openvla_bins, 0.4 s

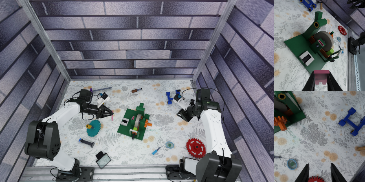R 263 130 793, -29 23 93, 74 -57 37, 40. L -166 139 836, 87 26 42, 35 29 -89, 23. Camera 903, 0 -63 -78

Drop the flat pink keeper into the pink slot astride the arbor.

128 128 128 128 128 128 107 182 133 133 187 197 164 0
